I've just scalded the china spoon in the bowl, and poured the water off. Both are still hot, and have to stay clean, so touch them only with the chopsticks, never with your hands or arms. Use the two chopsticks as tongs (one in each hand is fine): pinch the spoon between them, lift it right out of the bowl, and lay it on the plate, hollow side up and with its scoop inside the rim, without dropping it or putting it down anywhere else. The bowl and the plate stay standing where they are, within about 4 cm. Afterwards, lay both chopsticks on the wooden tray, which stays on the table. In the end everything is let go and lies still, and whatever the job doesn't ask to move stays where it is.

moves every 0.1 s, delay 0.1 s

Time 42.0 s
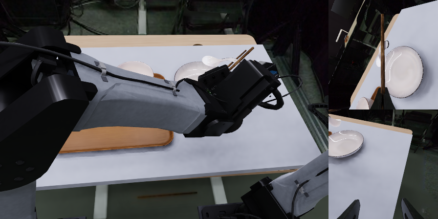C553 R596607340460553575589501546060 L533602352516540590552575458004

L499537495495504508497
L498534496496504508497
L498533495496504508497
L498534495495503508497
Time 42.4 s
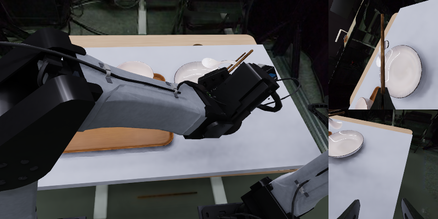C553 R596607340460553575589501546060 L533603352516540590551575458004

L497534495495503508497
L498528496496503507497
L499517497497502504497
L501505499
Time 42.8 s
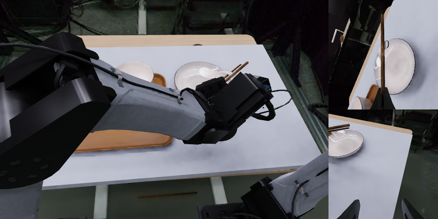C553 R596607340460553575589501546060 L532612350515545588545576453004

hold
hold
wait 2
L500509501
L499519501
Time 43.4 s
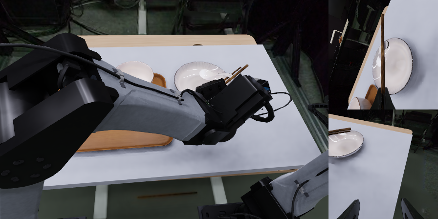C553 R596607340460553575589501546060 L533612350516545588545576453004

L499524500
L497527499498500501497
L499519498497500498497
L501512498496500495497
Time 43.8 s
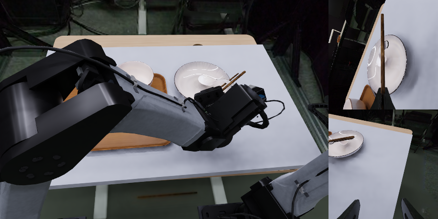C553 R596607340460553575589501546060 L533619350516546588544576452004

L502508499495499493497
L502509499494499493497
L501510499494499493497
L501510499494499493497
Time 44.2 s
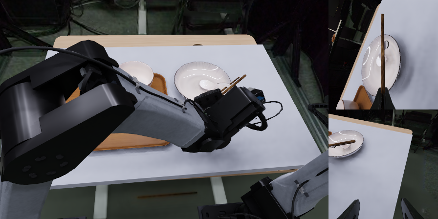C553 R596607340460553575589501546060 L534621349519549585548571448004

L500511499493499493497
L500512499493499493497
L499513499492498493497
L499514499492498493497
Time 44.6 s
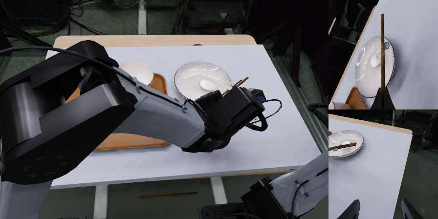C553 R596607340460553575589501546060 L536622348523552583551566445004

L499514500493498494497
L498513501493498494497
L498513501493498494497
L497513501493498494497
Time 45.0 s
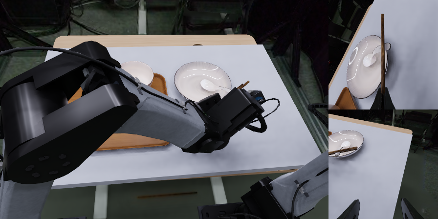C553 R596607340460553575589501546060 L537625346526555579554560441004

L496514502493498494497
L496514502492498494497
L496514502492497494497
L496513502493497494497
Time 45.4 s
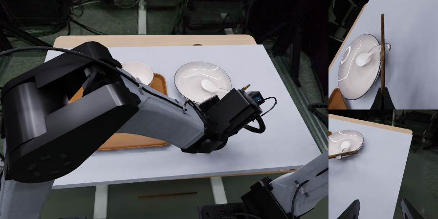C553 R596607340460553575589501546060 L539627345530558576557552437004

L496515502493497494497
L496516502493498495497
L499516500493498495497
L502514498493498494497
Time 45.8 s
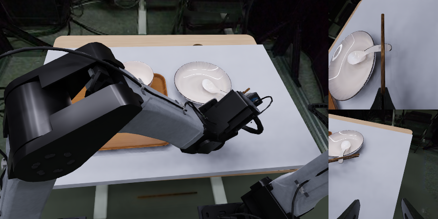C553 R596607340460553575589501546060 L539631343532562572559546434004

L507511493494497494497
L513508487495497494497
L516503485495497494497
L521497482496498494497
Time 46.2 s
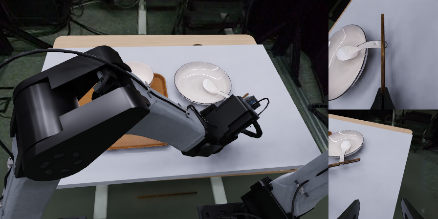C553 R596607340460553575589501546060 L540634340532564569561542433004

L519474490496498492497
L515455497497497491497
L501442501499502490497
L491429501501507489497
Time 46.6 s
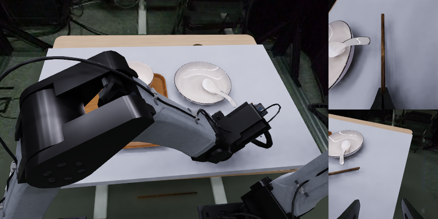C553 R596607340460553575589501546060 L543634335531569565560538430004

L477438500504513491497
L463460500506516497497
L463484501506515502497
L462492499506518505497
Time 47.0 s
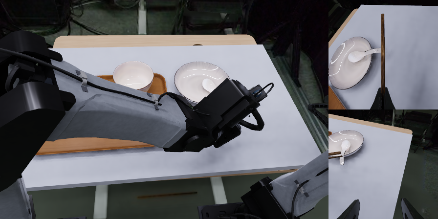C553 R596607340460553575589501546060 L534618333545564563554536424004

L462487498507520503497
L466482499508518502497
L468480498509519501497
L466483496509521501497
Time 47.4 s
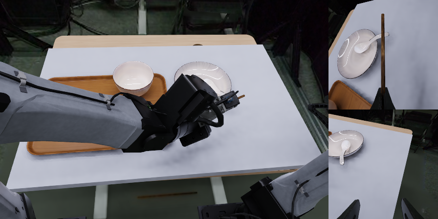C553 R596607340460553575589501546060 L522617332552563558540543419004

L467486496507519502497
L467486496507518501497
L466487494507518500497
L459490493507517501497
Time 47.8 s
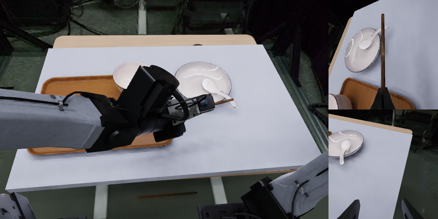C553 R596607340460553575589501546060 L509615332558561553526548416004

L473491494505514500497
L474493493505512500497
L469496494503510500497
L460498494503508500497
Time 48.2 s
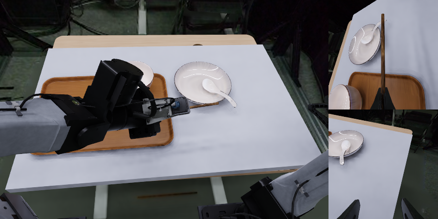C553 R596607340460553575589501546060 L500615331562561550518551416004

L461496495504507498497
L461498494503507498497
L462499493502506498497
L463501494503506498497
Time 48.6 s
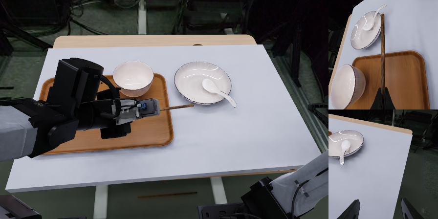C553 R596607340460553575589501546060 L482617331561562549516551416004

L464501494503507498497
L464503494503507498497
L469509496504507498497
L475515498505508497497
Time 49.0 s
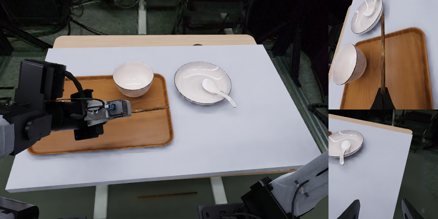C553 R596607340460553575589501546060 L470619331561562549517550415004

L483517497503507497497
L490519498503507498497
L496517500503506498497
L498517501502504498497
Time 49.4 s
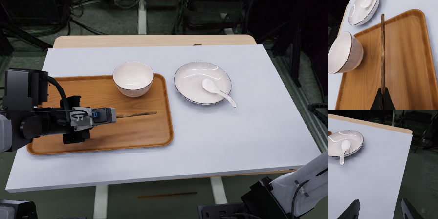C553 R596607340460553575589501546060 L463627333563561548513552416004

L498515500501503497497
L498511499501502497497
L498509498500501497497
L499507497
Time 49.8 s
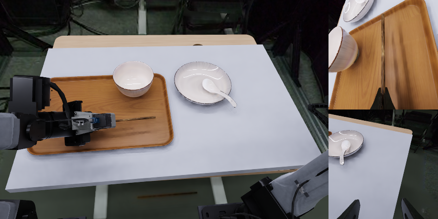C553 R596607340460553575589501546060 L463632333564561547512552416004

L499507498
L499507498
L499507498
L499505497
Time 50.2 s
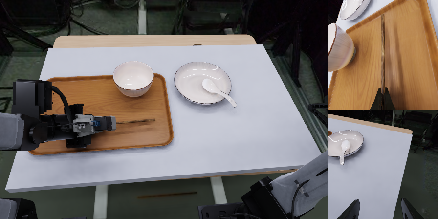C553 R596607340460553575589501546060 L463635334564561547512552416004

L499502497
L499500498
L499498498
L499498498
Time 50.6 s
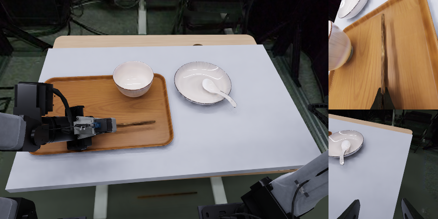C553 R596607340460553575589501546060 L463636333564561547512552415004

L499498498
L499498498
L499498499
L500498499
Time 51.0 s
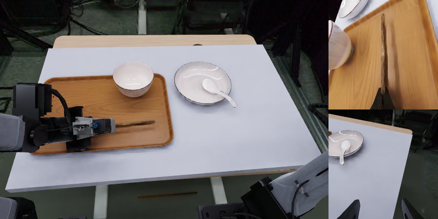C553 R596607340460553575589501546060 L462636333565560547513552415004

hold
hold
hold
hold
